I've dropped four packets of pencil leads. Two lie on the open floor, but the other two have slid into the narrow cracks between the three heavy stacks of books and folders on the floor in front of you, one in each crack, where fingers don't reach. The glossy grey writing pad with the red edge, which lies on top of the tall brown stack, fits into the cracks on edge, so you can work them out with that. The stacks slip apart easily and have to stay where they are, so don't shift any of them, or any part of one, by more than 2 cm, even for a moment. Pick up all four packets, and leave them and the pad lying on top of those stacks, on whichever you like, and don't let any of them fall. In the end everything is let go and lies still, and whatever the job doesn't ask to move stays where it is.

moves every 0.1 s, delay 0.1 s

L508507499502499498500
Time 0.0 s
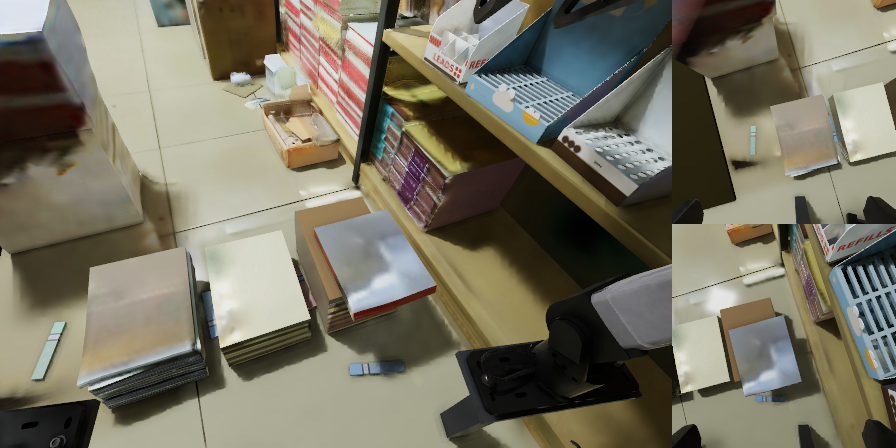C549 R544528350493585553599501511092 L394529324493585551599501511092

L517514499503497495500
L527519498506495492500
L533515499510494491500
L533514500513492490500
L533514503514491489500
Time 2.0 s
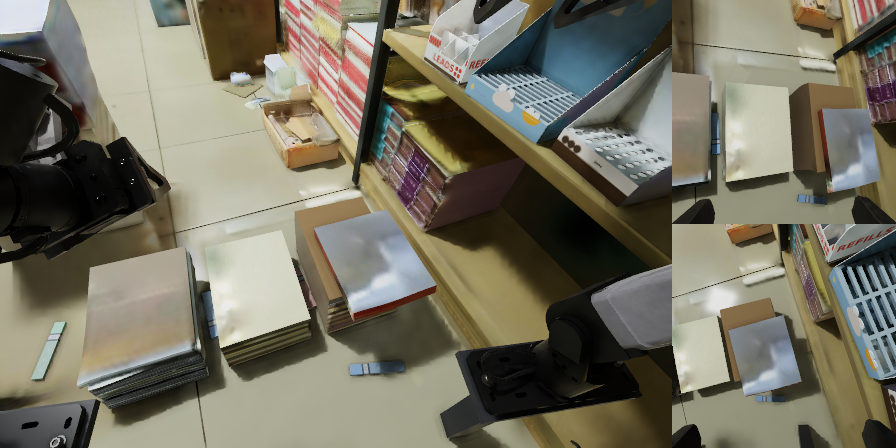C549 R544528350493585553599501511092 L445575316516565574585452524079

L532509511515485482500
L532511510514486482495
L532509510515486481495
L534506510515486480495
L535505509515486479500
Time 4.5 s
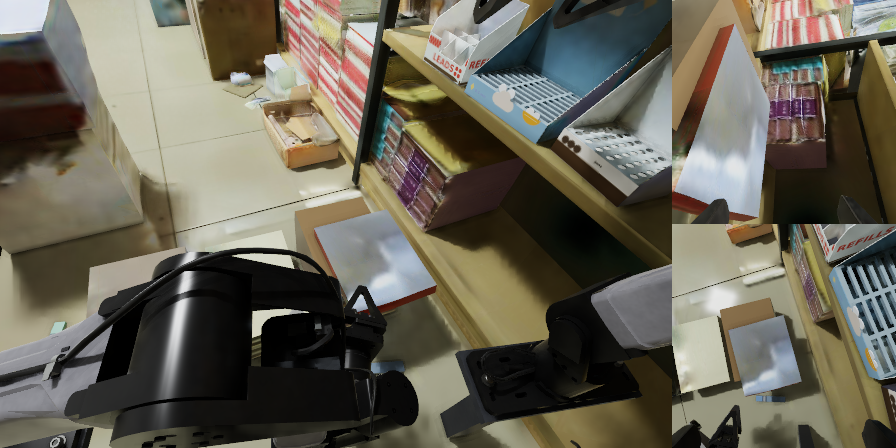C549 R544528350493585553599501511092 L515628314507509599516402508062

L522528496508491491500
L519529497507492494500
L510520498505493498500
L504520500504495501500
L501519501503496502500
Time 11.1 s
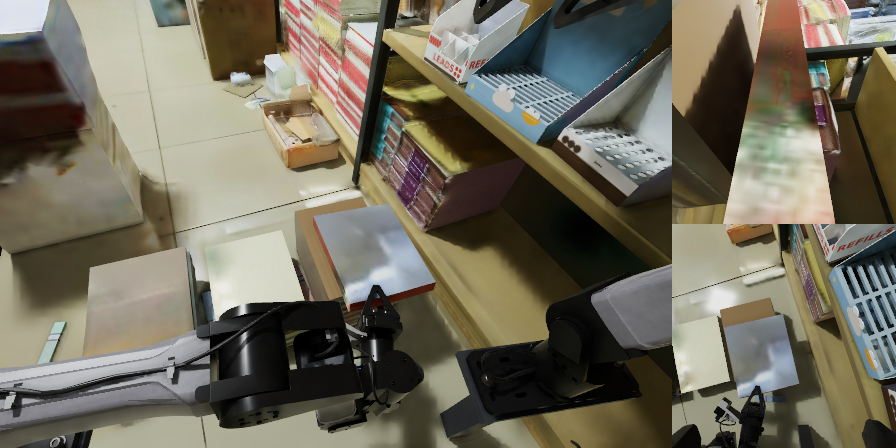C549 R544528350493585553599501511092 L526641328499500600509400500023

L501489500501498494490
L498501500
L498505499
L500505500
L501505500
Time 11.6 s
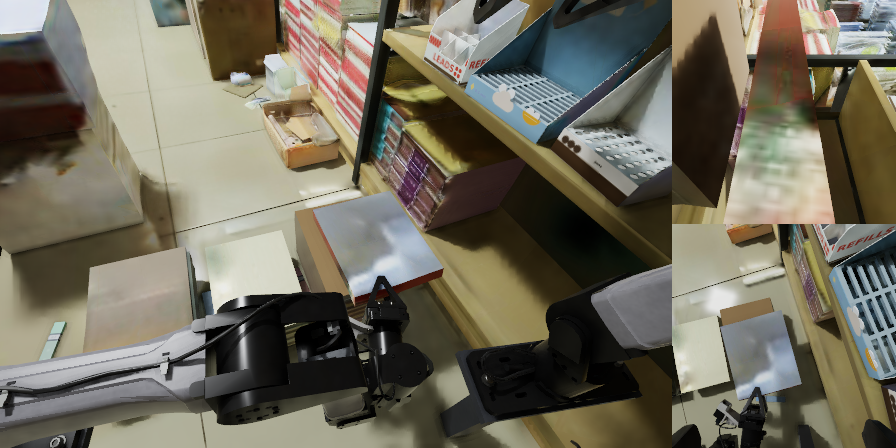C549 R544528350493585553599501511092 L527636329496498600502400498023

L501505500
L498499510497502507490
L495493520495503513490
L493485527493505518490
L495475534492505517490
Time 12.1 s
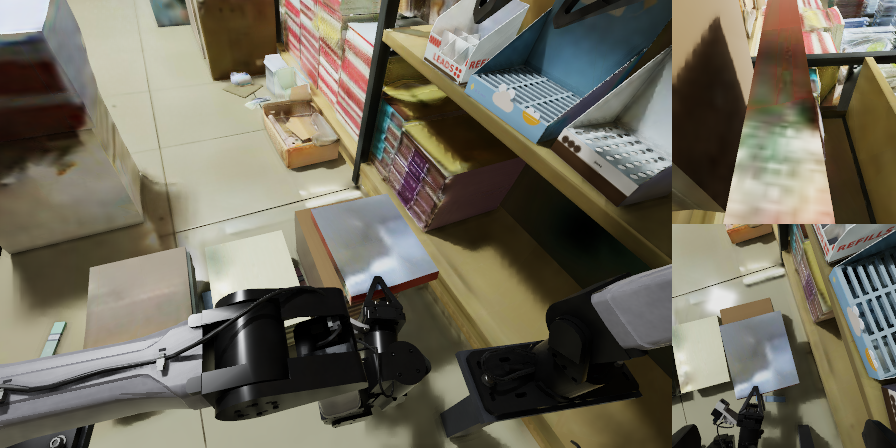C549 R544528350493585553599501511092 L525636330497501600509400501023

L497469534491506515490
L497470529490506515490
L495474523488507515490
L492477520487507515490
L488477518487506515490
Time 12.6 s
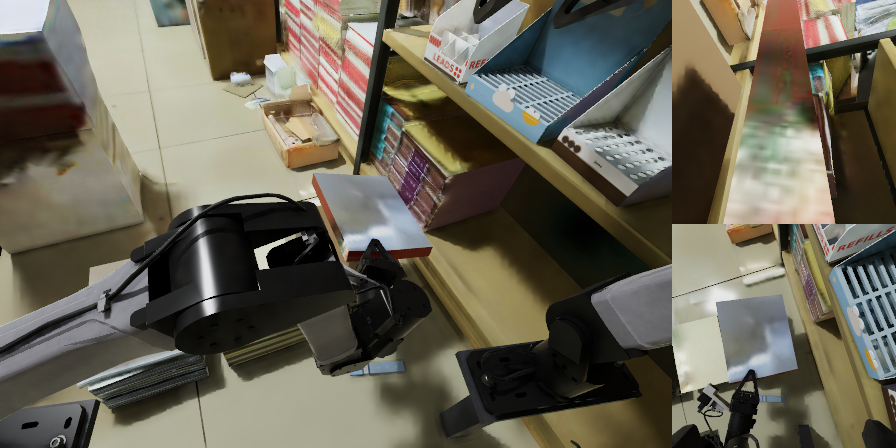C549 R544528350493585553599501511092 L522624342503512599526404511023

L485475519487506514490
R499511497499497499500 L483474518487506513490
R498522494498493498500 L483472517487506512490
R496534490498489497500 L483472515488506511490
R494533488500486497500 L482472513488506511490
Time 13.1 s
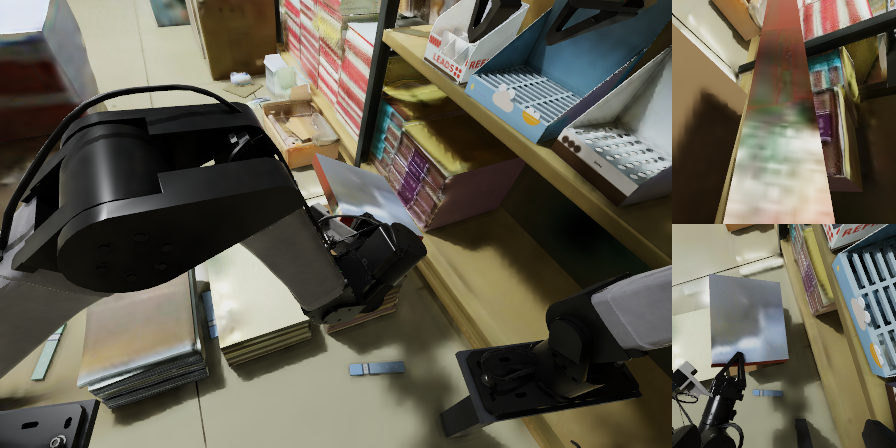C549 R544535349494587548599499514092 L517614349509531595541412524023

R493530488503484498500 L482472511488507511490
R491529490503483499500 L481473511489507512490
R490531491503483499494 L480473510489507512490
R489532492502482499494 L480473509490507512490
R488533492502482499495 L480474508491507512490
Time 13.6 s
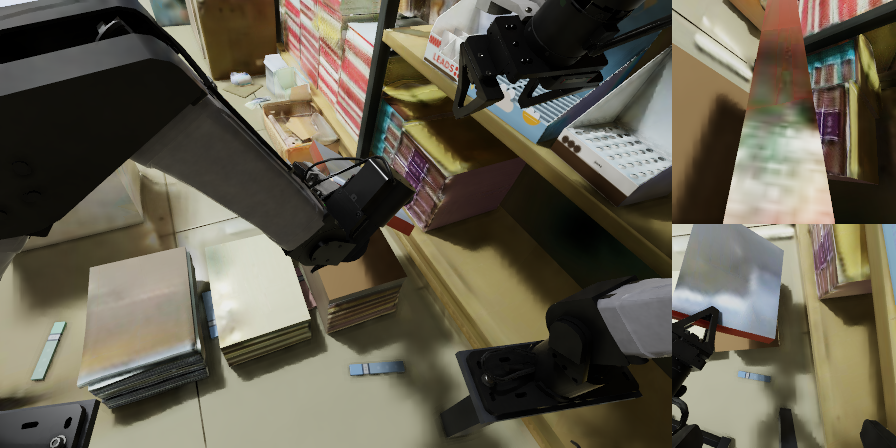C549 R543552342492590542595494529088 L512604353514548587552422535023

R489532492502482499500 L482473509492507512490
R489532492503482499500 L484472510493507512490
R489533492503482499500 L486469512493506512490
R489533492502482499500 L489465515495506511490
R489533493502482499500 L490462516496506510490
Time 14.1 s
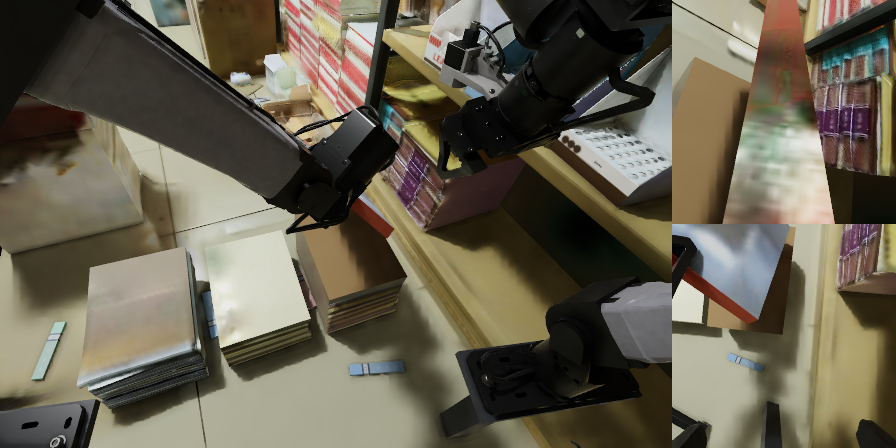C549 R541570336489593536588492548086 L504600355512563577565437542023

R488533493502482499495 L489463516497505511490
R488534492502482499495 L488465515496505512490
R488534492502482499495 L487468515496505513490
R489535492501483499500 L486471514495505513490
R489536493501483499500 L486475513495506513490
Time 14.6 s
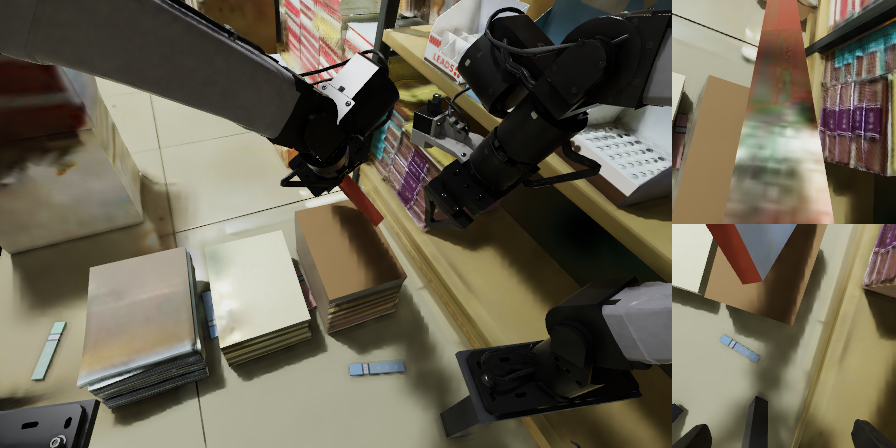C549 R539586331488594530576489564080 L501592359509572569574449543023

R489538492500483499500 L485481512494506514490
R489540492499483498500 L486488511493506514490
R489540492499483498500 L486494510491506515490
R489540492499483498495 L486503510490506515490
R489540492499483499495 L484513508488507516490
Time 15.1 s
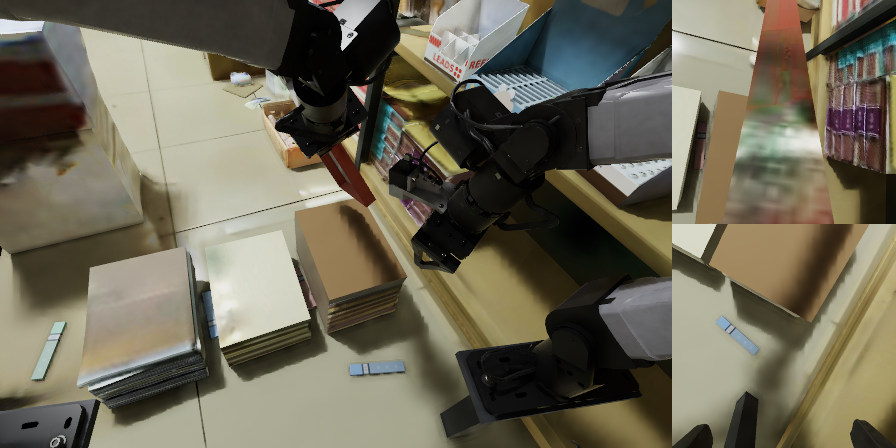C549 R538603325488596524562488577078 L499581364507577564581458542023

R489540492499483499500 L482519505487507517490
R488540492499483499500 L481520504486507517490
R488540492499482500500 L481518504486507516490
R488540492500483500500 L481516504487507514490
R488540492500483500495 L479515502487507514490
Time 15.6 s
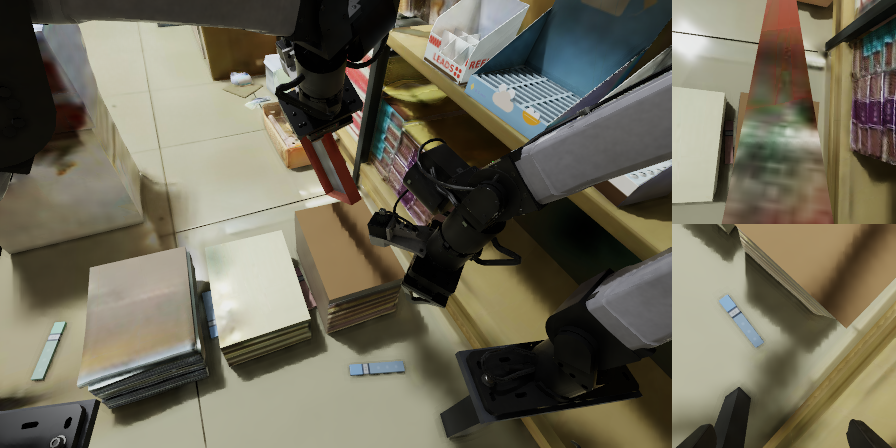C549 R536622319490598516544490589075 L495581367501585552588474540023

R487539492500483500495 L478516501487507514490
R488539493500483500495 L477517500487506514490
R488540493499483500500 L476519499487506513490
R489540491499483500500 L475520498487506513490
R489540491499483500500 L475521497487506513490
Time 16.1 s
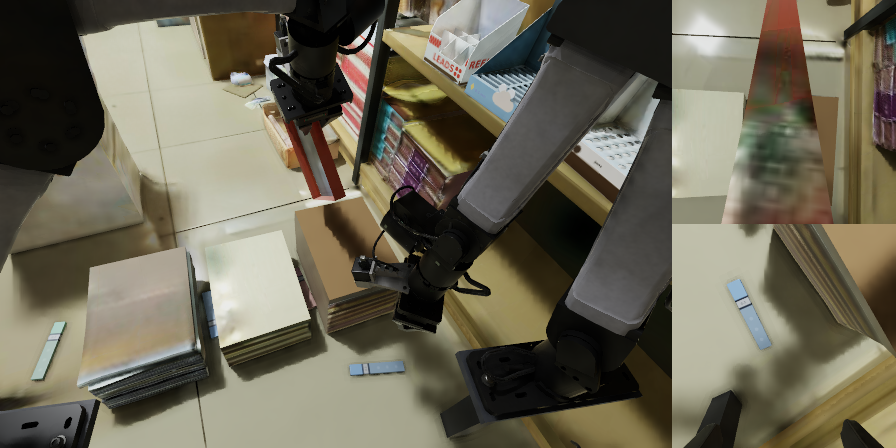C549 R535638314493599510527492596068 L491581369498589545591484537023

R487539493499484500500 L477522497488505512490
R485540495499484501500 L479524496489505511490
R484540495499484501495 L482526495490504510490
R487541492499484500495 L485528496491504509490
R490541491498486499500 L488525496492503508490
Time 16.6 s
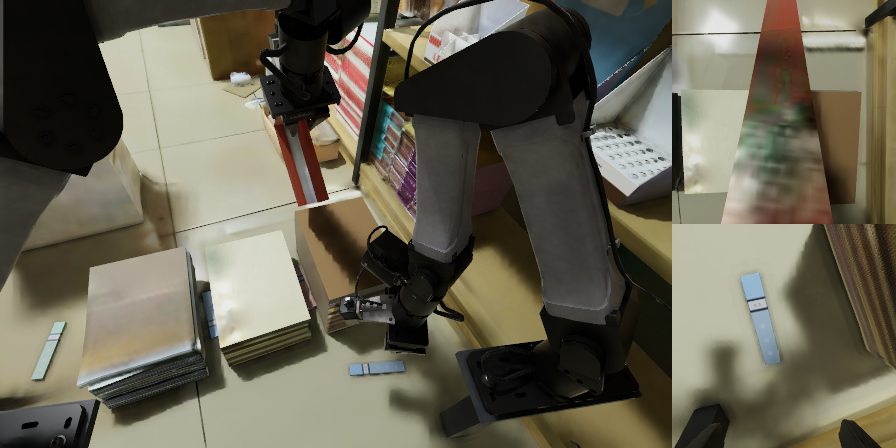C549 R533657309495600506506494600064 L486583370494592538594492534023

R493541491498488499500 L489522497493502507490
R496528494498492500500 L489519497494502506490
R498525494498494500500 L489517497495502506490
R499522494498495500500 L489517497495501506490
R503525491497495498500 L489517497495501506490
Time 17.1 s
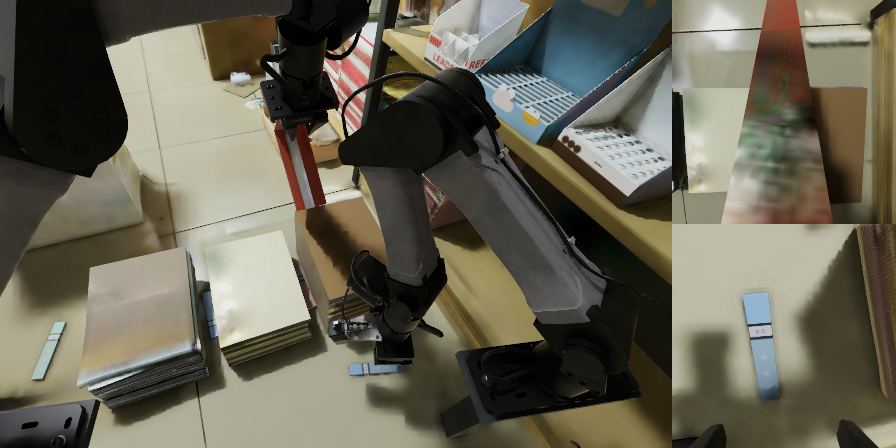C549 R530669308495600506497494600064 L486585370494593537594493533023

R504521490497495498500 L490516497495501506490
R503517492497496499500 L491514496495501506490
R505514491497497499500 L494508496497500504490
R505513491497498498500 L497499498
R505512491496498498500 L500493501
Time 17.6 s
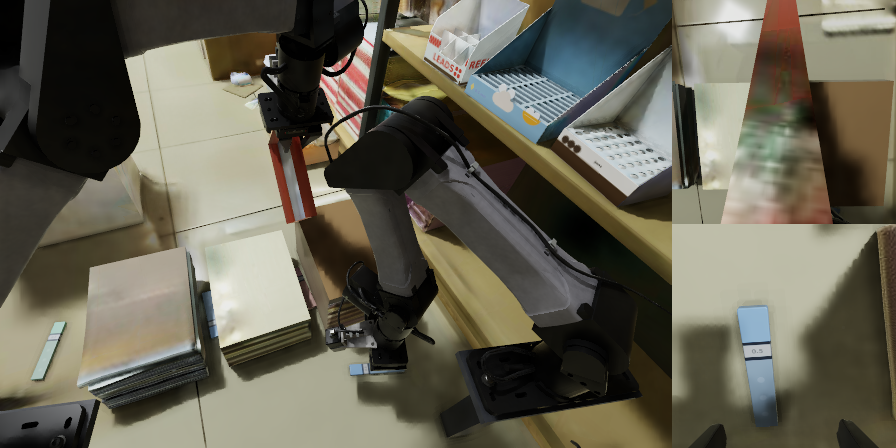C549 R529675308494600506495494600064 L483590368489595531595500533023

R505512491496498498500 L500492502
R506512491496498498500 L501493502
R508511489496498498500 L501493502
R508508489496498498500 L501493502
R507505490496498498500 L501493502
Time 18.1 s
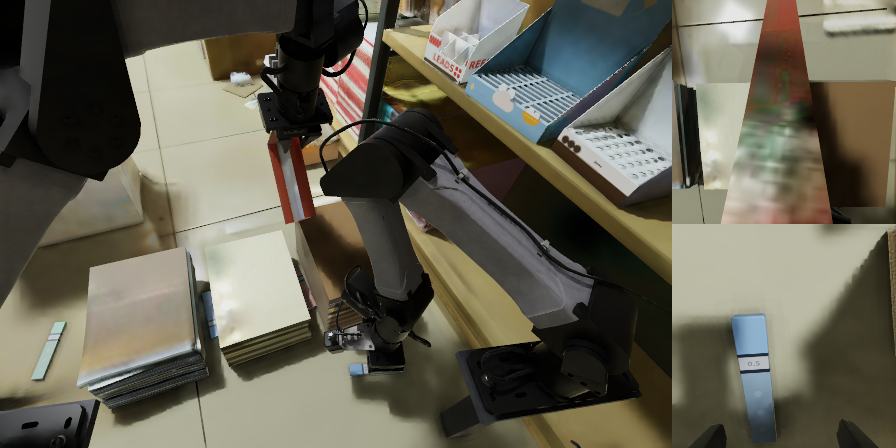C549 R529679309494600506495493600064 L483590369489594531595500533023

R506504491496498498500 L501494501
R506504490496498498500 L500496500
R507503490496498498500 L500497499
R507502491497499498500 L500497499
R505501494 L500497499
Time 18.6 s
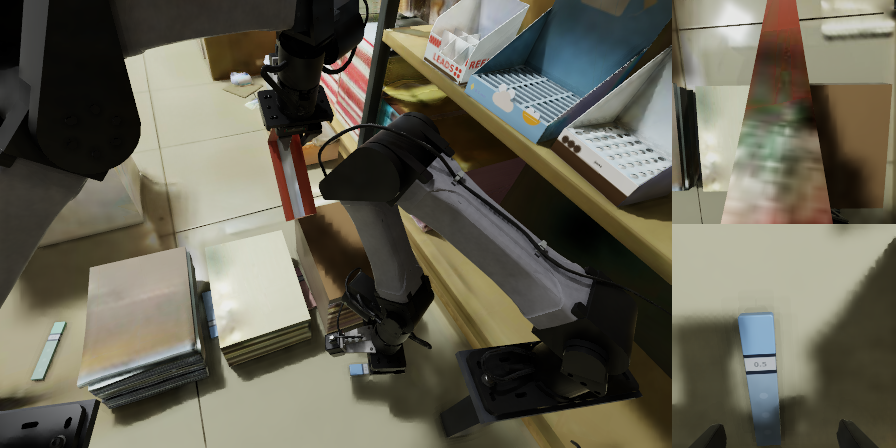C549 R529680308494600505494495600064 L483590369489594532594500533023

R504500496 L500497499
R504500497 L500498499
R504500497 L500498499
R504500497 L500498499
R504500498 L500498499
R503500498 L500498500
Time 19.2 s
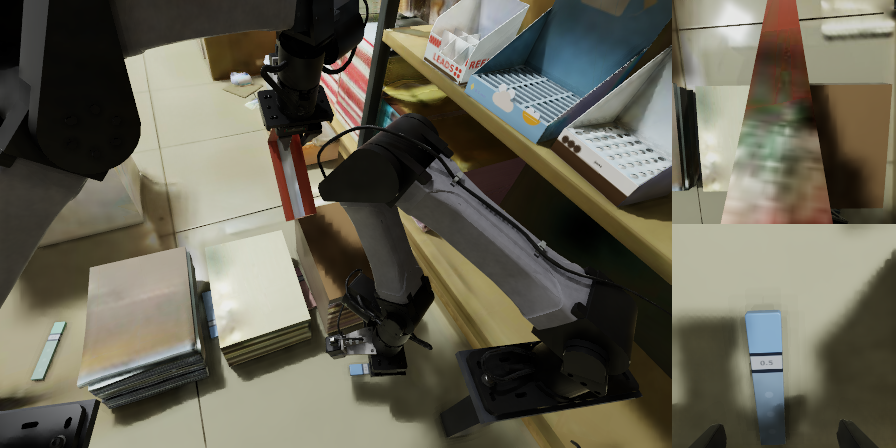C549 R530680307495600504493496600064 L483590369489594532594500533023

R502500499 L500498500
R502500499 L500498500
L500498500
hold
hold
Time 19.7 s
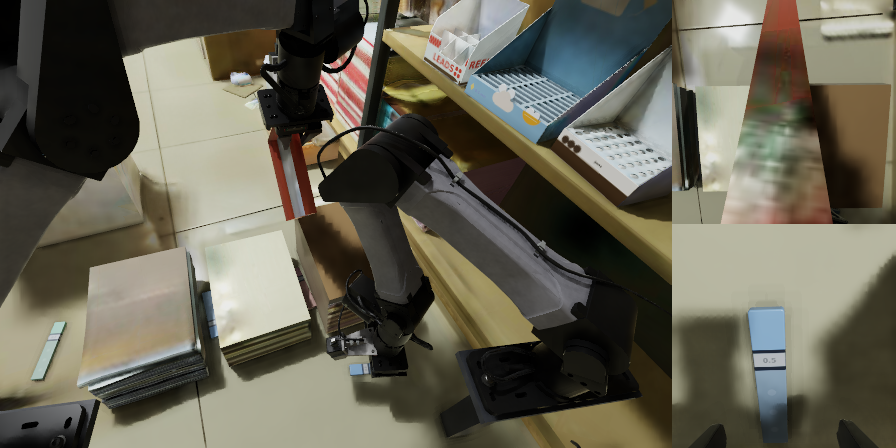C549 R530680306496600503493497600064 L483589369489594532594499533023

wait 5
R500502500 L500504500
R501504499 L500507500
R501505499 L501508500
R499506501501499500500 L503508503
R496507503 L505506506
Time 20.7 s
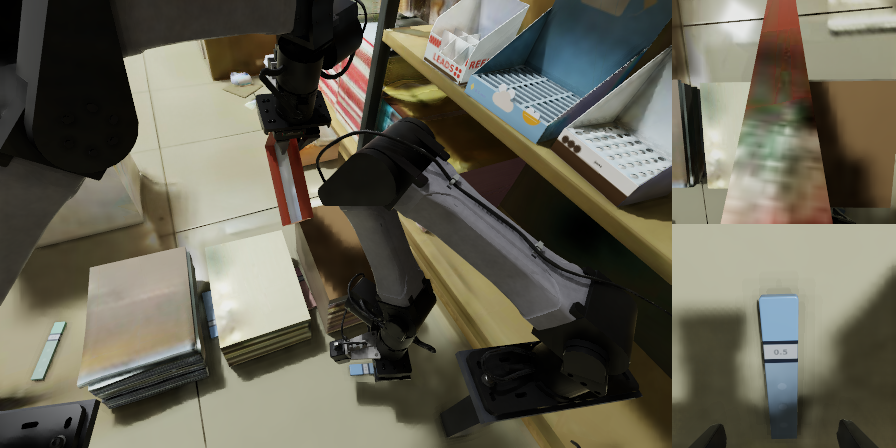C549 R533681304498600501493499600064 L482591368488595530594502533023

R494507505502499502500 L505505507502500498490
R492508506503499503500 L505507507
R491508507503499503500 L505509506
R489508508504499504500 L505511506
R488508509504499504500 L505514506
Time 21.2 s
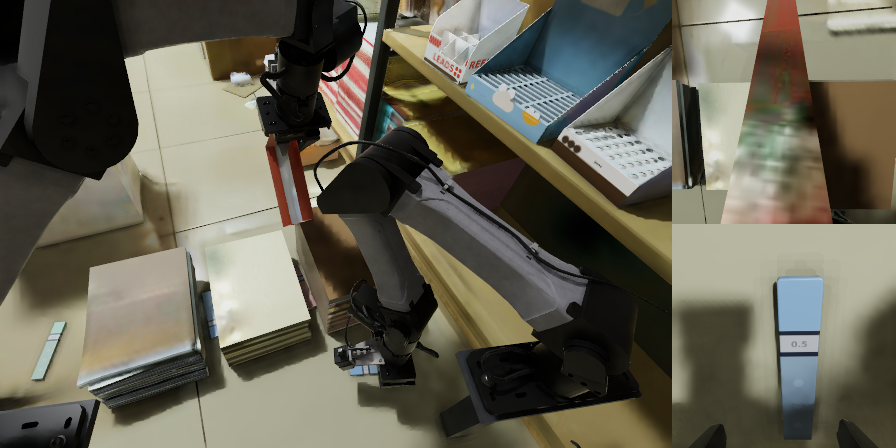C549 R535683302500600499493501600064 L483592368488594531594501533023

R488508510504499504500 L505516505
R488508510504499504500 L505515505
R487508510504499504500 L505516506
R488509510504499504500 L505517506
R487508510504499504500 L504517505
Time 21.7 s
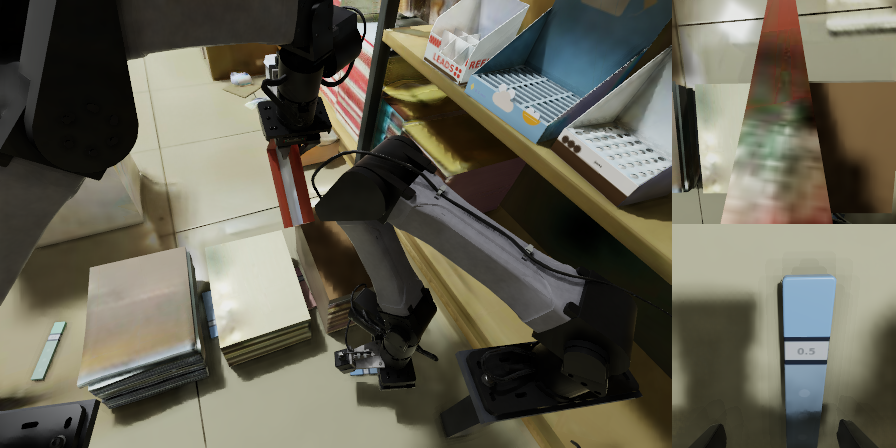C549 R536686302501600499492501600064 L483594368488594531594501533023

R487508510504499504500 L504518505
R487509510504499504500 L504519505
R487509511504499504500 L505518505
R488507511504499504500 L505519505500500500490
R488506511504499504500 L505520505
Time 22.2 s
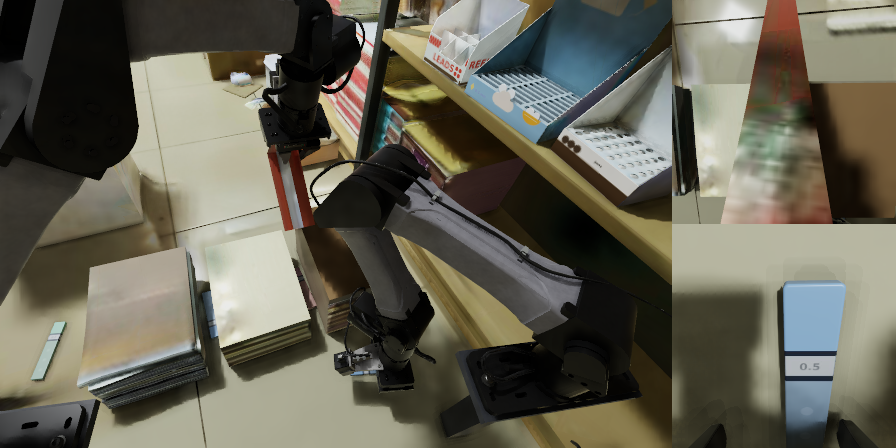C549 R536689302501600499492501600064 L483597369488594531594501533023

R487505511504499504500 L504520505
R487504511504499504500 L504523506
R487502511504499504500 L504526505
R488502510504499504500 L504528504
R488502510504499504500 L503531504
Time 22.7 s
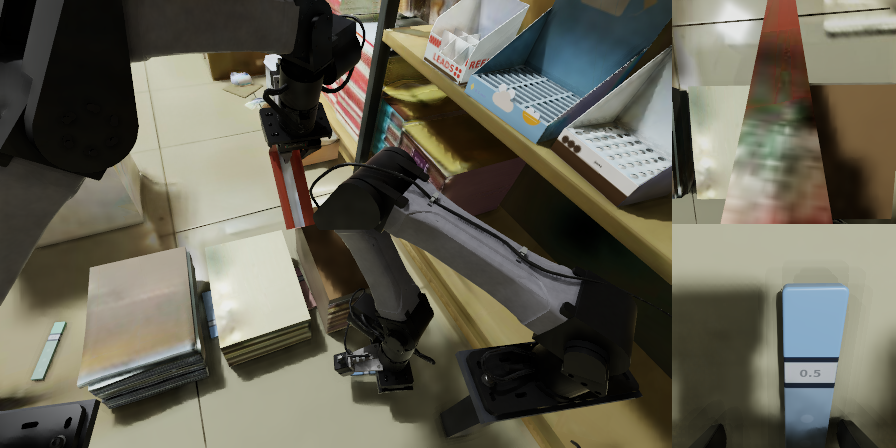C549 R536690302500600500492500600064 L483597369489594532594500533023

R488502510504499504500 L502533503
R489502509503499503500 L502532503
R493501506502500502500 L502534503
R497500503 L502535503
L502535503
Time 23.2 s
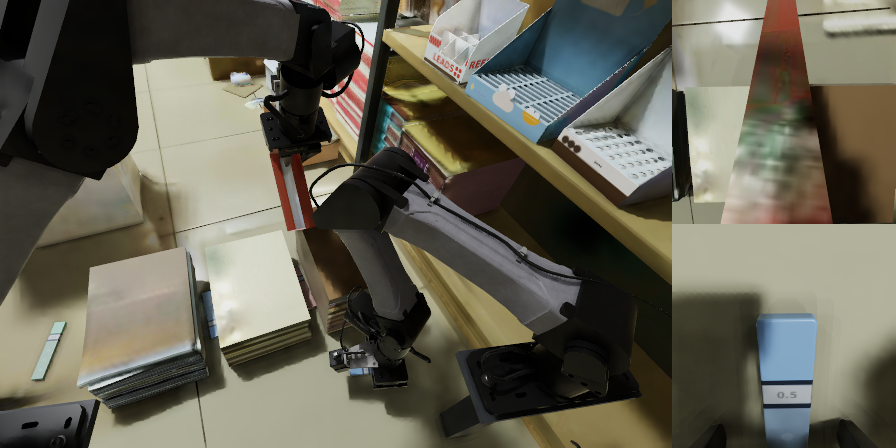C549 R533690304497600502491497600064 L484599370490594533594499533023

L502536503
L501537503
L501538502
L501540501497500502490
L501540501497500502490
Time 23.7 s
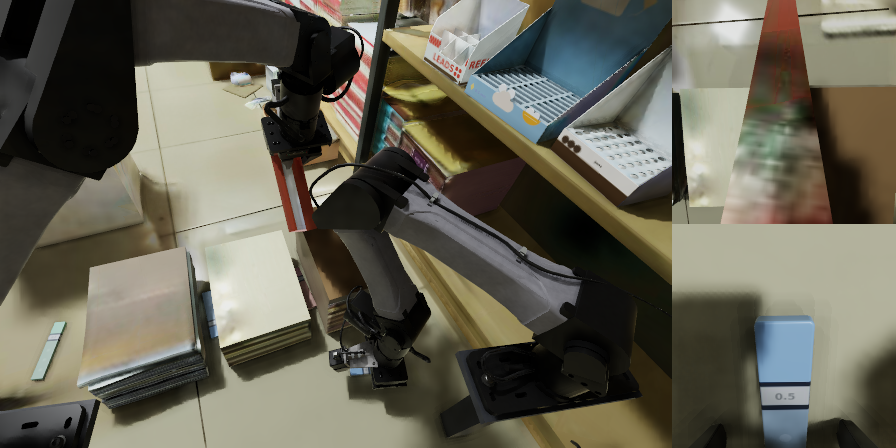C549 R533690304497600502491497600064 L484601370490594533594498533023

L501539502498500502490
L501541502498500502490
L501543501497500502490
L501541501497500502490
L501539501497500502490
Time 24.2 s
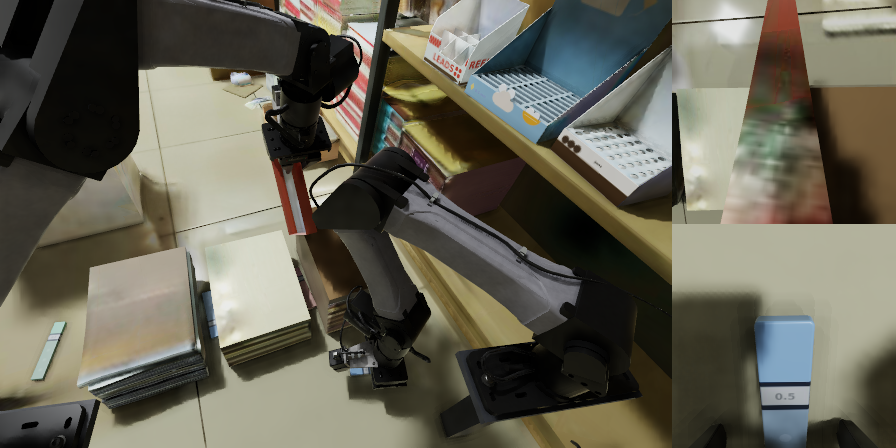C549 R533690304497600502491497600064 L484604370490594534595498533023

L501536501497500502490
L500535500497500502490
L500534500497500502490
L500534500497500502490
L499531499497500502490
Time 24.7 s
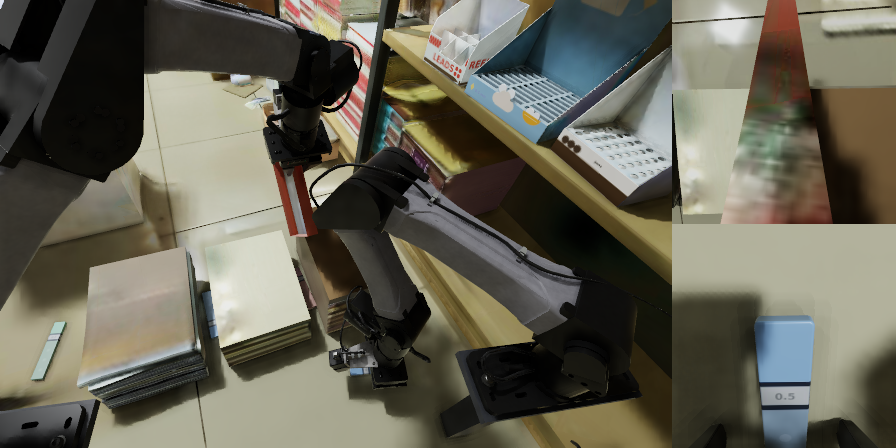C549 R533690304497600502491497600064 L484606371490594534595498533023

L499523498497500502490
L499512498
hold
L501496501
L501496501
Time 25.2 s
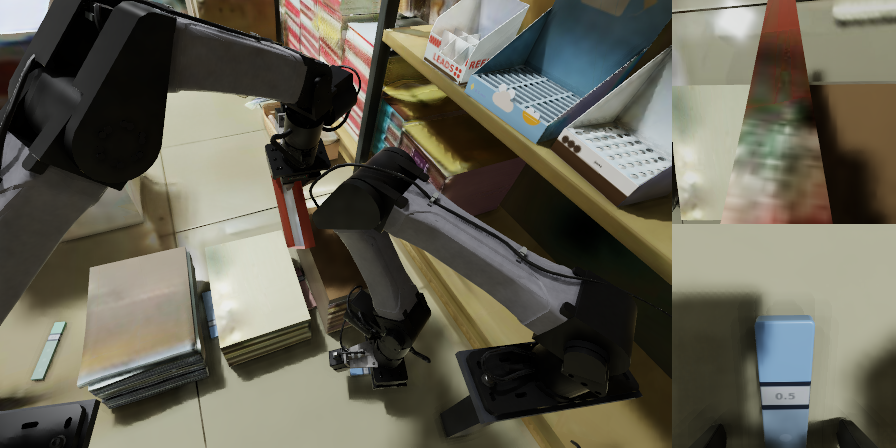C549 R533690304497600502491497600064 L484614370488594531595501533023

L501496501
L501496501
L501496501
L501496501
L501496501
L501496501
L501496501
L501496501
L501497500
L500498499
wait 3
R500500501500500500460 L499510499
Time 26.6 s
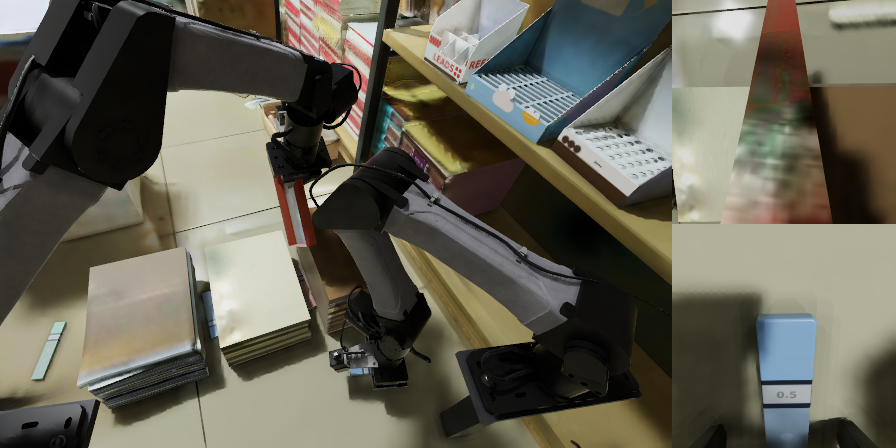C549 R533690304497600502491497600064 L484613370489594532595500533023

R500500501500500500460 L498521500
R500500501500500500468 L497533500500499499490
R500500501500500500487 L497545499
R500500500500500500491 L497548499
R500500501500500500491 L497546500500499499490
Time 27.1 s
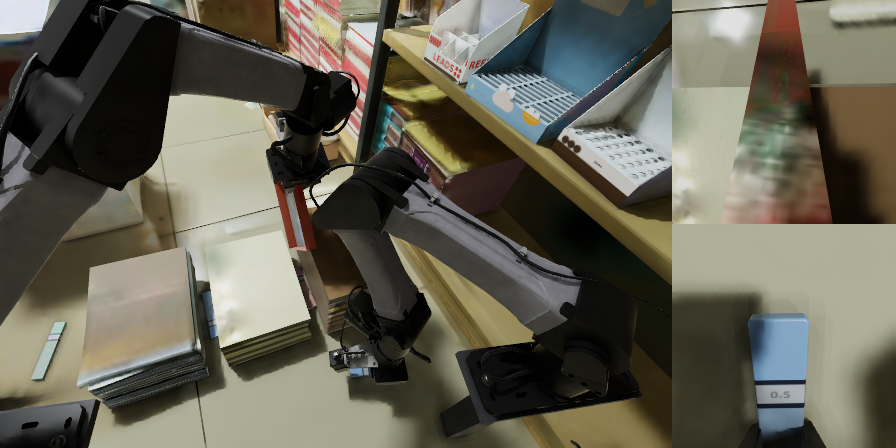C549 R533690304497600502491497600021 L484618370489594532595500533023

R500500501500500500491 L498540500
L499535499
R500488501 L500528497
R501475501 L501524494
R503462503500502500490 L501522491
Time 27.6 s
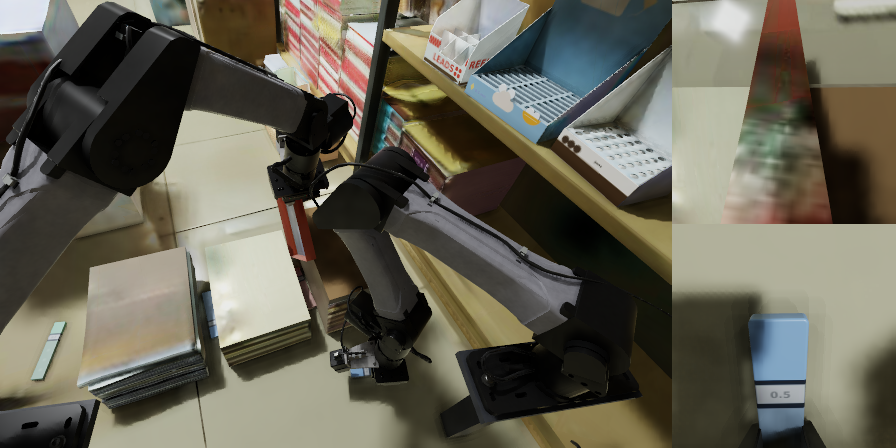C549 R534689303498600502491498600021 L484626370490594533594499533023

R501456508501504501490 L500519490
R501458511502506502490 L500517491
R505459511501509501490 L502514490
R510460509500511500490 L504512489
R512459510500513500490 L506510488
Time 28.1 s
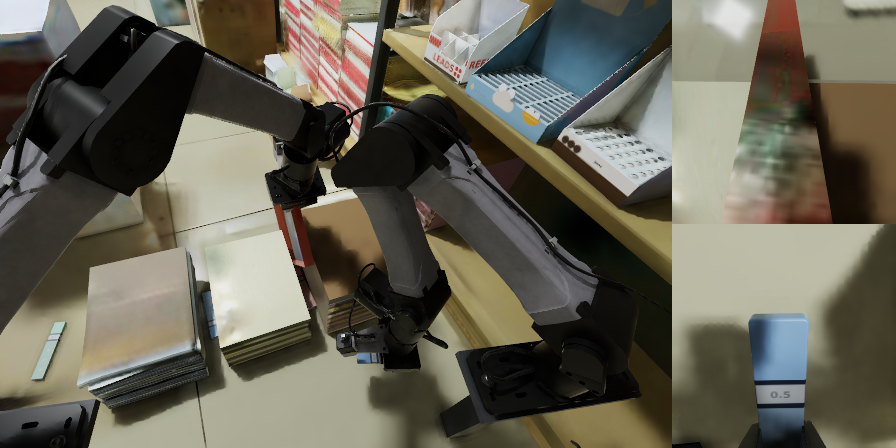C549 R535672306496600503497497600021 L483629368489594532594500535023

R509470507500510500490 L505508490
R511471509499513500490 L505505489
R513469510499515499490 L505503488
R515465512499518499490 L505502487
R514464516499521500490 L507499482
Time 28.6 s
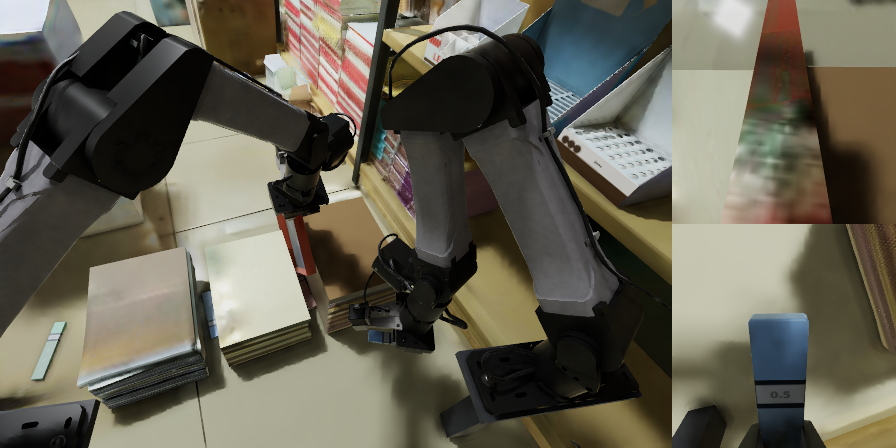C549 R539656311495600505515496599021 L485632364489594531594500534023

R517466518498523499490 L509496478
R515476511497518498490 L507495481
R516477510497519498490 L510494477499501498490
R517477510496521498490 L510494473498501498490
R518475514497524498490 L512495465497500497490
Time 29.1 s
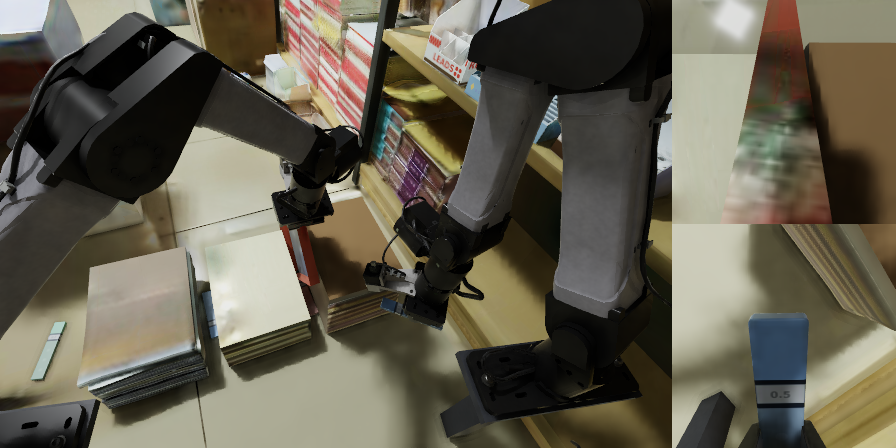C549 R543646318496600506536496593021 L487633360488594533594500534023

R515475519498524499490 L515495461497500497490
R508484514498516499490 L516495458497500497490
R504491508498509499490 L515495458496500496490
R502496503499505499490 L514495458496500496490
R500497504500503500490 L514494459496500496490
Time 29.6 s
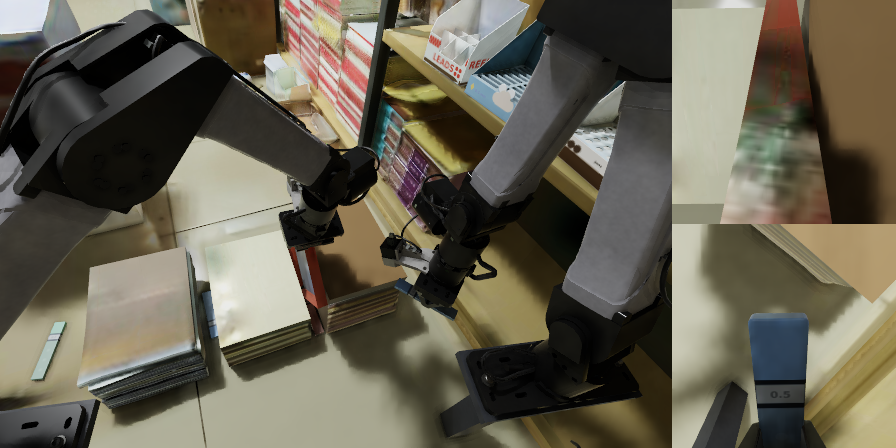C549 R547640322498600503555499584021 L492633346488594531594501533023

R499497508501503500490 L514494459497499496490
R498497509502503500490 L514495458497499496490
R498497509502502501490 L514495458497499496490
R498497508502502501490 L513495459496499496490
R499498505 L513495459496499496490
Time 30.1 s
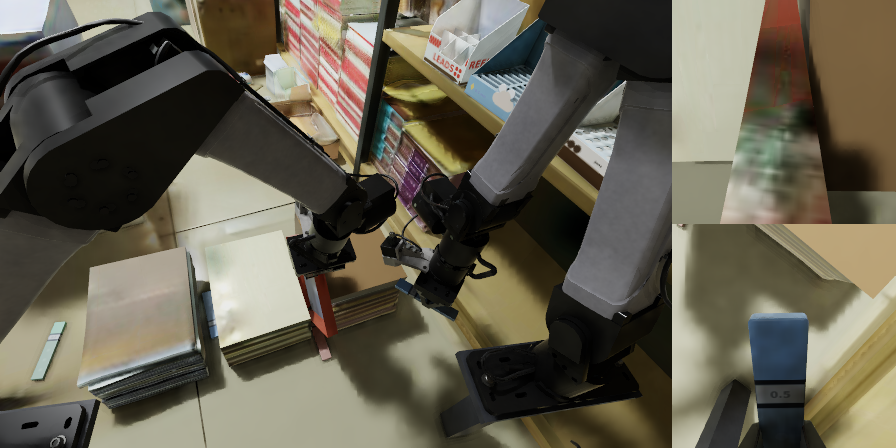C549 R547639323498600503556498582021 L497633332489595529594501533023

R499499503 L513495459496499496490
L512495458496499496490
L512495458496499496490
L510495461496499497490
L509495464496498497490
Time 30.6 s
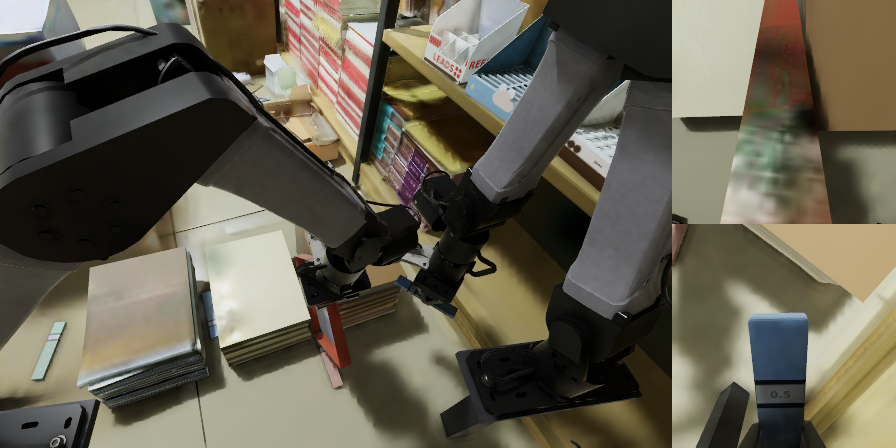C549 R547639324498600504557498582021 L502633320491596527595499533023

L507493468496498498490
L504490470496498498490
L499480476496499499490
L496469482496499500490
L493457489496499500490
